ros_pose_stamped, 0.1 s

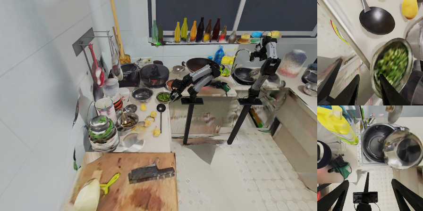R 268 -328 310, 45 -1 -89, -2 -100 0, 92. L -35 481 55, -2 52 -86, 49 75 44, 45. Camera -1185 580 1019, 74 2 -67, 2 -100 -1
right_pose: {position: {x: 0.2683, y: -0.3281, z: 0.3095}, orientation: {x: 0.972, y: -0.008, z: 0.234, w: 0.004}}
right_gripper: {position: 0.0922}
left_pose: {position: {x: -0.0346, y: 0.4806, z: 0.0554}, orientation: {x: -0.240, y: -0.933, z: -0.257, w: 0.076}}
left_gripper: {position: 0.0451}

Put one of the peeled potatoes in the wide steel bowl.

right_pose: {position: {x: 0.2683, y: -0.3279, z: 0.3097}, orientation: {x: 0.972, y: -0.008, z: 0.234, w: 0.004}}
left_pose: {position: {x: -0.0529, y: 0.4877, z: 0.0979}, orientation: {x: -0.246, y: -0.931, z: -0.255, w: 0.086}}
left_gripper: {position: 0.0462}
